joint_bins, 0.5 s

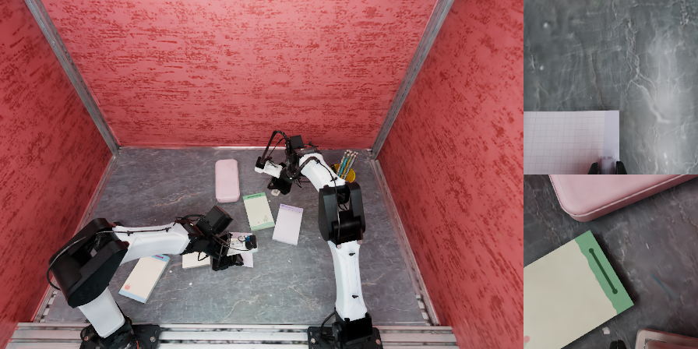R joints 13 132 112 -52 -31 -56, 484 -108 80, 13 54 -83, 96 -27 -2, 0. L joints -44 100 52 -17 25 35, 214 -5 43, -3 -57 -82, -100 -6 8, 8. Camera -118 -63 884, 63 -1 -77, 1 -100 2

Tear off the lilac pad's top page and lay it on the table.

128 128 128 128 128 128 0 117 130 103 160 122 118 0
